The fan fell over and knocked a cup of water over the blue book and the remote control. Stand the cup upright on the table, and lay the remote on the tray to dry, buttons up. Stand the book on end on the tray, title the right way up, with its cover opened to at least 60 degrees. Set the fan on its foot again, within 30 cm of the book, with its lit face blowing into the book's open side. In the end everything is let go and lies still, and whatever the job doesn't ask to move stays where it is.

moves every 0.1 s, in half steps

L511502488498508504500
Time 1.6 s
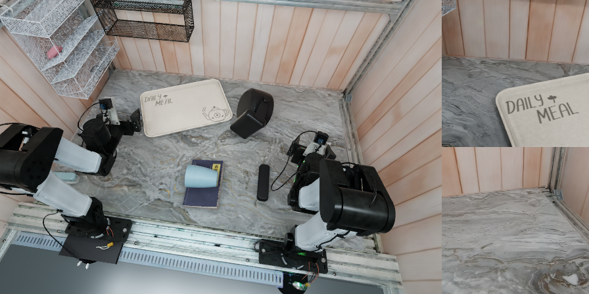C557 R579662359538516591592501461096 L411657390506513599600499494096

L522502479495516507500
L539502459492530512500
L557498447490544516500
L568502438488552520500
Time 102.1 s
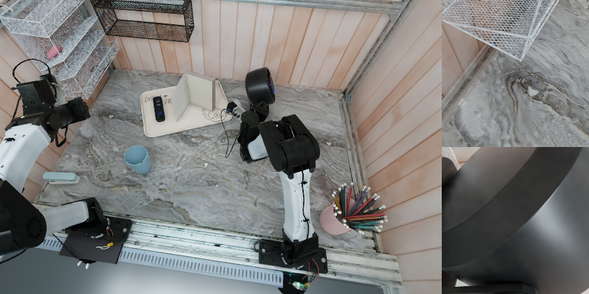C557 R539664404538509592523403500024 L377642379476561576594495534065

R499452498
R500456497
R500462497507504502490
R503466497511504504490
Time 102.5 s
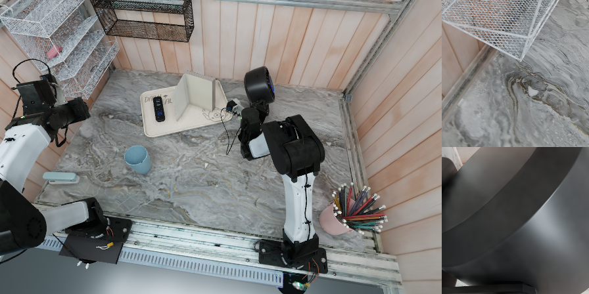C557 R539662404537512592521402504024 L377642379476561576594495534065

R503466497512504505490
R503466497512504505490
R503466497512504505490
R503468497512504505490
R503468497512504505490
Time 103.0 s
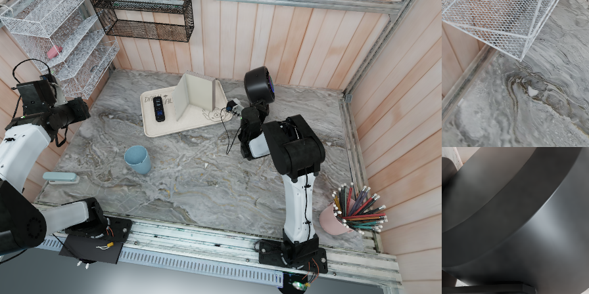C557 R539662404536512592521402505024 L377642379476561576594495534065

R503470497512504505490
R502470499512504505490
R502472499512504505490
R502472499512504505490
R503472500512504505490
R503472500512502505490
R504472502512502505490
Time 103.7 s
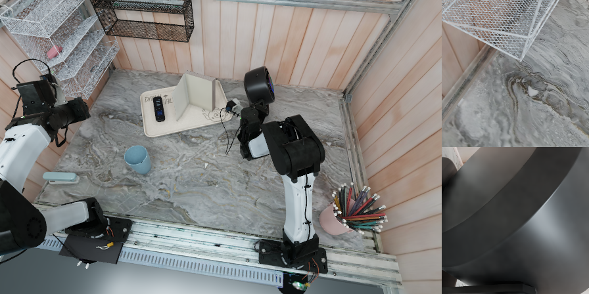C557 R539662404537512592521402505024 L377642379476561576594495534065

R504474502511502504490
R504474502511502504490
R503474503511502504490
R503476503510500505490
R501482502508500504490
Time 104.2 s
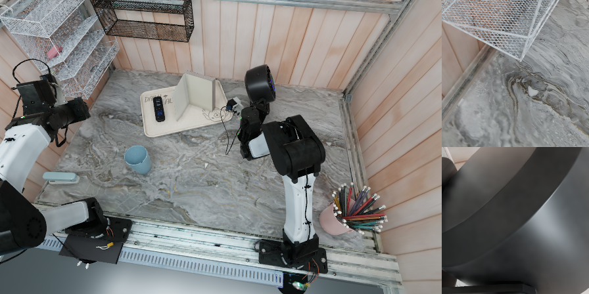C557 R539660404538509592522402501024 L377642379476561576594495534065

R500490503
hold
R500504503
R500506503
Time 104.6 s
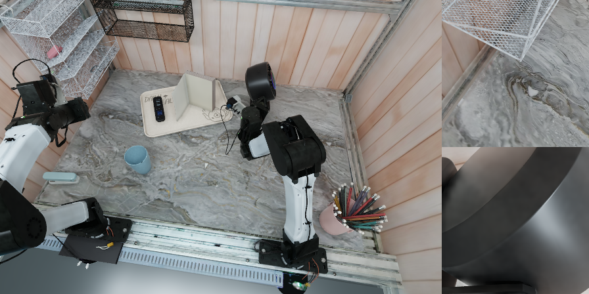C557 R539658404538507592523403498024 L377642379476561576594495534065

R500508503
R498490501
R500474500
R495450488500492500490
R492430478500484500490
R485428460499470498490
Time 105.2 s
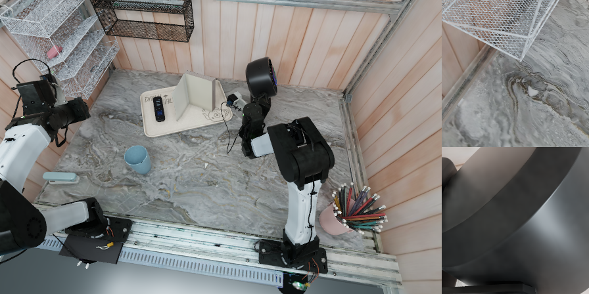C557 R539649402535506593524403497024 L377642379476561576594495534065

R479438450493462495490
R469456445489452493490
R468472446484450490490
R465484449483448489490
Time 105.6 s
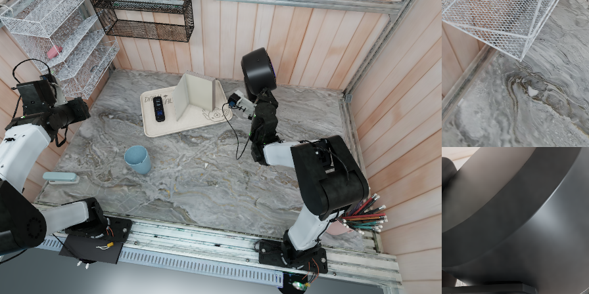C557 R537635392517504599525403499024 L377642379476561576594495534065

R462490451481446487490
R457492452481444487490
R454496452484444487490
R453500453485444489490
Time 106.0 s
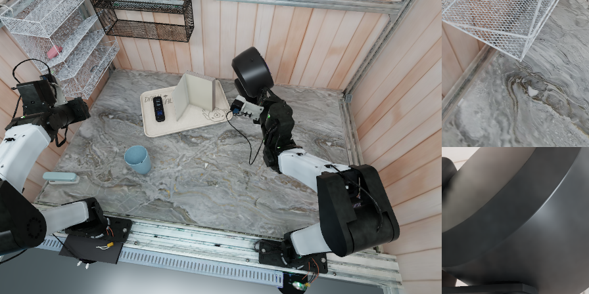C557 R534628384494506600521403507024 L377642379476561576594495534065

R451506455485442489490
R450512459484442490490
R448516460485442492490
R446524464486442493490
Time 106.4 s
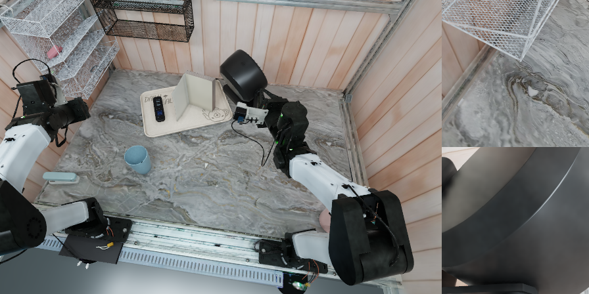C557 R529624378471508595517402514024 L377642379476561576594495534065

R445528466488442492490
R444532468489440493490
R444532471490440495490
R444534474492440496490
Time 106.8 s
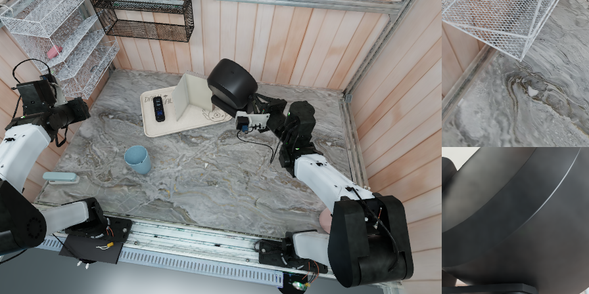C557 R524626374449511585512403519024 L377642379476561576594495534065

R442540481492440496490
R441550489492440496490
R442552497493440498490
R445550500497442500490
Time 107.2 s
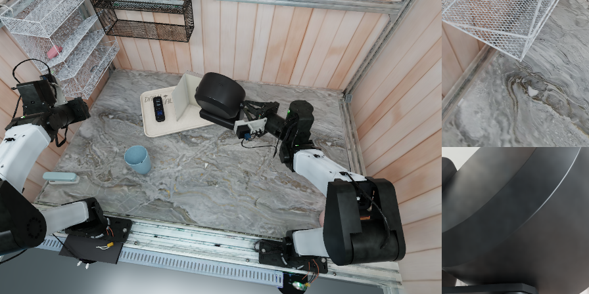C557 R517632373430514570507404526024 L377642379476561576594495534065

R445548500501440502490
R443552501503440503490
R444560502500440503490
R446570501498440504490
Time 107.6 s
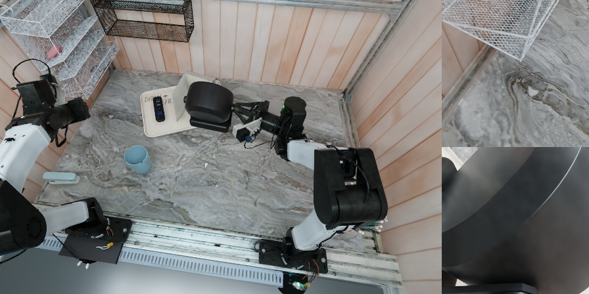C557 R510638375415510552503403523024 L377642379476561576594495534065

R445578500495440504490
R448586497493440504490
R451594497488442505490
R457596489485450504490
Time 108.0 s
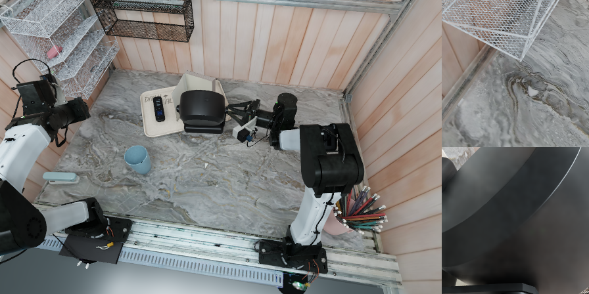C557 R505645380406506533500402517024 L377642379476561576594495534065

R462598483484458503490
R471584475480468501490
R479582476479476500490
R485580479476482499490
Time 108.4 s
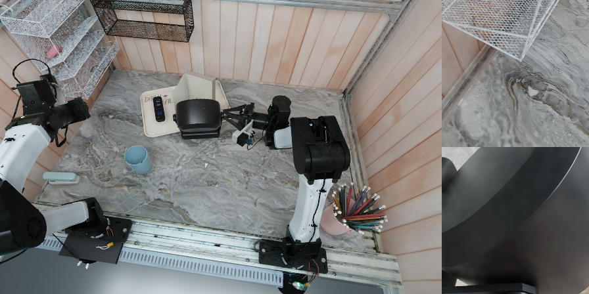C557 R502650379403503523500401513024 L377642379476561576594495534065

R489584483475484498490
R490584485470488499490
R490582485469488497490
R490580485469490497490
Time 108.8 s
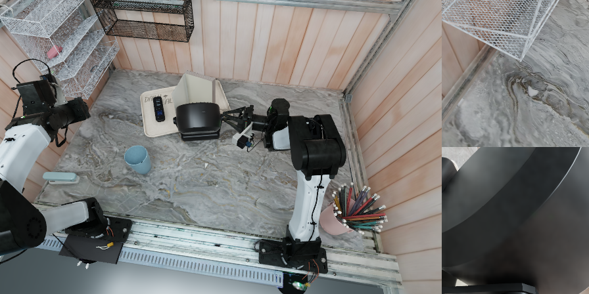C557 R502653379402503522500401511024 L377642379476561576594495534065

R491582484466490497490
R491586484466490497490
R491588484466490497490
R491588484466490497490
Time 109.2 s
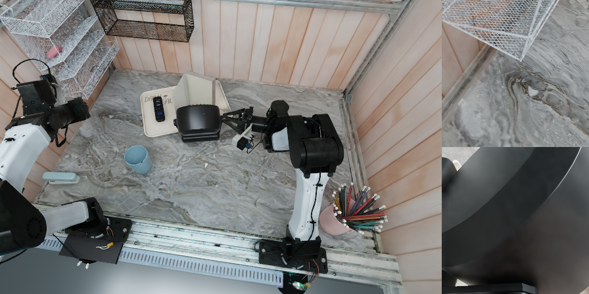C557 R502656379402502521500401510024 L377642379476561576594495534065

R491582484466490497490
R491574484466490497490
R491570484466490497490
R491568484466492497490
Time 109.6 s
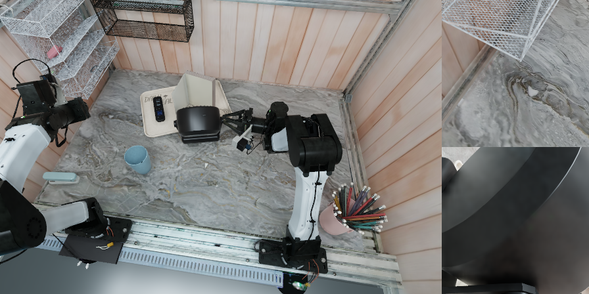C557 R501657379402502521500400510024 L377642379476561576594495534065

R491568484465492496490
R491570484463492497490
R493566485463492497490
R494554487467494499490
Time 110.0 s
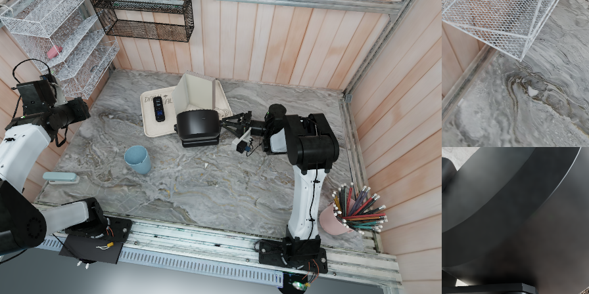C557 R501662379402504519499401516024 L377642379476561576594495534065

R497536490475494498490
R499518493480496498490
R500510494486498499490
R500508494489498499490
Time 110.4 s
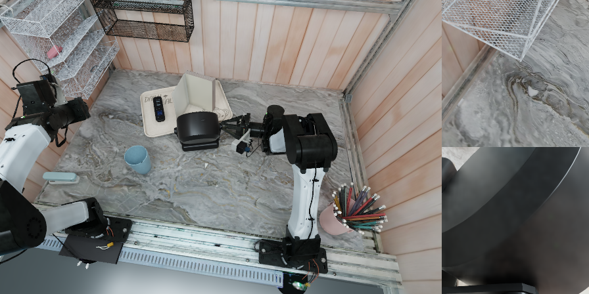C557 R500665378402506517498402521024 L377642379476561576594495534065

R501508492490498501490
R501508492492498499490
R501508492492498499490
R501508492492498499490
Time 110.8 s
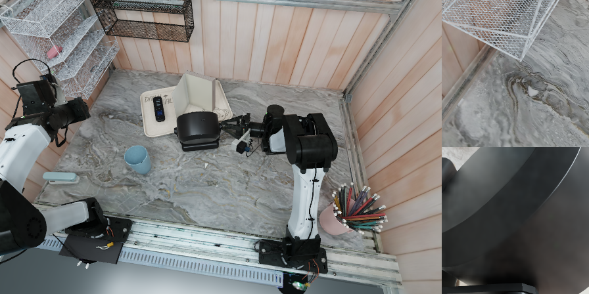C557 R500665378402506517498403522024 L377642379476561576594495534065

R501506492493500501490
R500506494
R500506494
R500506494
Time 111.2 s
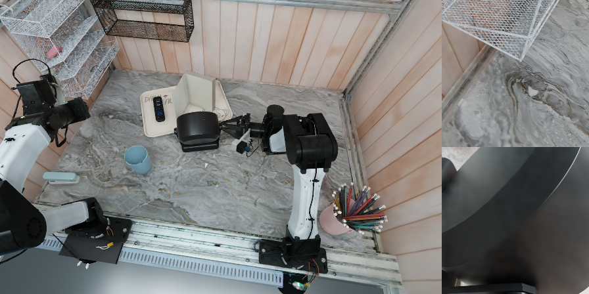C557 R500665378402506517498403524024 L377642379476561576594495534065

R500506494
R500504497
R500504497
R500504500
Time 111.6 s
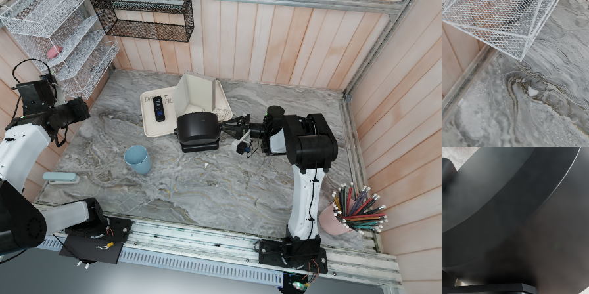C557 R500665377402506517498403524024 L377642379476561576594495534065

R500504500
R500504500
R500504500
R500504500
R500504500
R500504500499500498529
R500504500499500498529
R501504502499500498525
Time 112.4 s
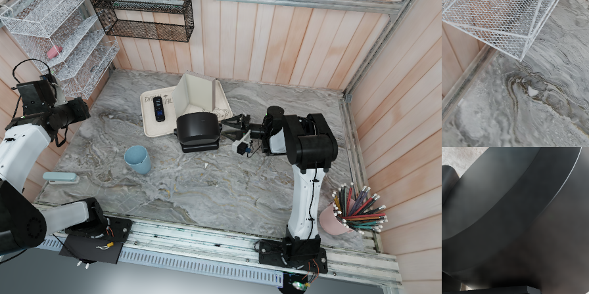C557 R500665376401506515498404527051 L377642379476561576594495534065

R501500507
R501498510506504498500
R501496510507504499500
R513496512507504499500
